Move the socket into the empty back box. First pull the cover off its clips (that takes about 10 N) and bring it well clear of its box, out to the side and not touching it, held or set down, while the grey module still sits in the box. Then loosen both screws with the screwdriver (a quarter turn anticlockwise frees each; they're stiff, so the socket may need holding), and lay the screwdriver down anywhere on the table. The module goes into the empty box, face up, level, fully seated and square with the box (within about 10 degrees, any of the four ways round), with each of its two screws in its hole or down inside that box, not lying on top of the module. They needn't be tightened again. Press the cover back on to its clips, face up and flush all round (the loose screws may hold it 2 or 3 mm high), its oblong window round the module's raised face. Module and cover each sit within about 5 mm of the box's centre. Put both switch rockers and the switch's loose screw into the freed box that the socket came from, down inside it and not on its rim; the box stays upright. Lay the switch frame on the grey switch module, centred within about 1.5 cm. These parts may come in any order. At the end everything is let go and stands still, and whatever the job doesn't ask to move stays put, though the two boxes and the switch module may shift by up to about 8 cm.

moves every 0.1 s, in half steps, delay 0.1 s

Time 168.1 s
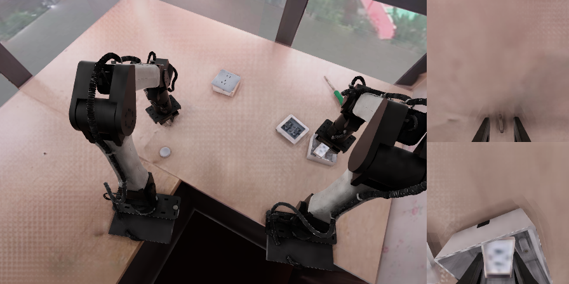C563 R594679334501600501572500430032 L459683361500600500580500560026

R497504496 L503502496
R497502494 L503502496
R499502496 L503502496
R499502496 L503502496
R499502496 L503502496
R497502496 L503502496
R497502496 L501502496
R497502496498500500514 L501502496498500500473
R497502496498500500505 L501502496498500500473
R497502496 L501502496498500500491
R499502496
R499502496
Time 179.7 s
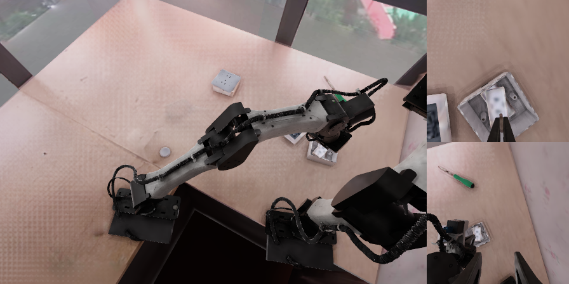C563 R617610325533588534571500430036 L595669334542590513561483422004

L496492499
L498490500
L498490498
L500494500
hold
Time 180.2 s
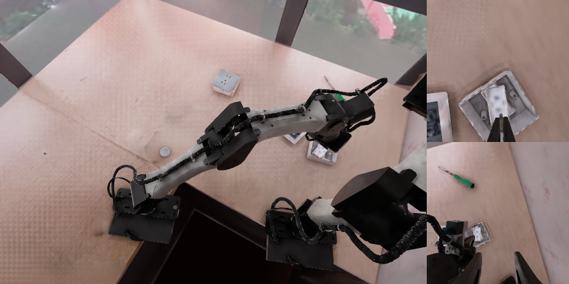C563 R617610325533588534571500430036 L594668334542590513561483422004

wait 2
L503510496
L509518491498502502496
L509532491497502504496
L507542493497500504496
L505554495497500508496
L501564496495500511496
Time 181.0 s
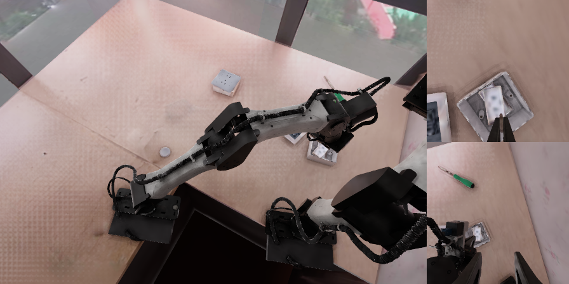C563 R617610325533588534571500430036 L595667333543589513560483422004

L502570498495500511496
L499568496495500511496
L499568496495500511496
L499568496495500511496
L499572496495500511496
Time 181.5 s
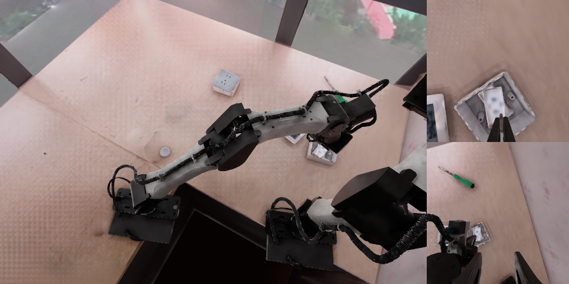C563 R617610325533588534571500430036 L595669333542590513560483422004

L499572496495500511496
L501564496495500511496
L502558498495500509496
L501554496495500509496
L497552494495500509496
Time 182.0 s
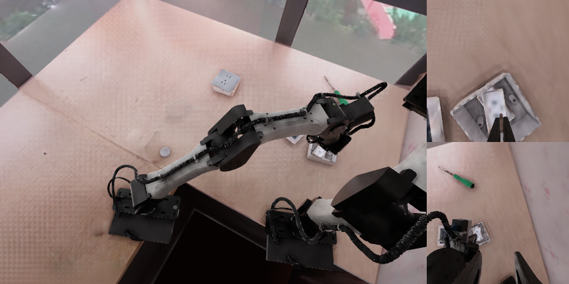C563 R617610325533588534571500430036 L596672333541590513560483422004

L497552496495500509496
L495548495495500509496
L495534495497500506496
L497514496
L499498496
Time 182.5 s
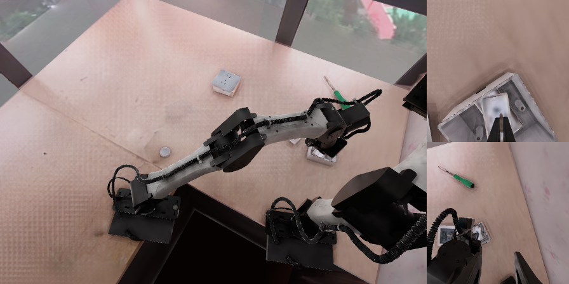C563 R617610325533588534571500430036 L595679333538592512561485422004

L500496498
hold
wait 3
L500498500500500500522
L500498500500500500522
L500496500500500500516
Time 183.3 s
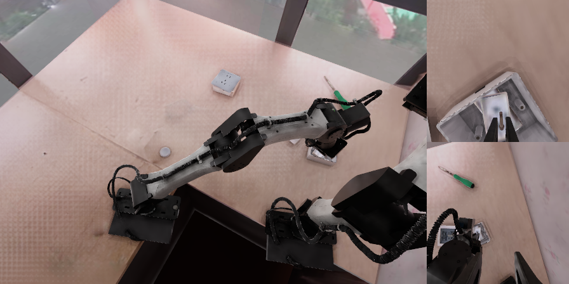C563 R617610325533588534571500430036 L595679333538592512561485422024

hold
hold
hold
L500466500
L500430500
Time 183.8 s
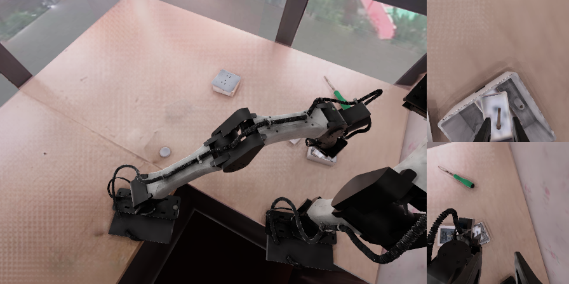C563 R617610325533588534571500430036 L595677333537592511561485422024

L500418500500500498500
L490430497
L463446497497500508500
L445450499496500513500
L416456503494500517500
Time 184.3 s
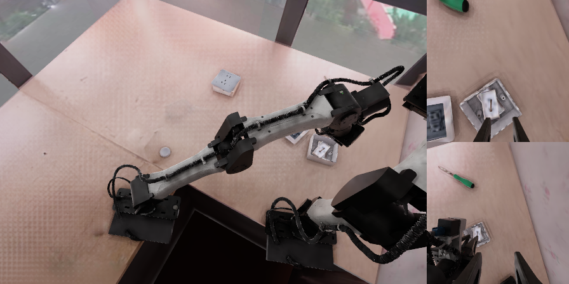C563 R617610325533588534571500430036 L597659333543589513560483422024

L403436511496500513500
L400418519
L422404537506500483500
L426426538506500481500
L451450529506502483500
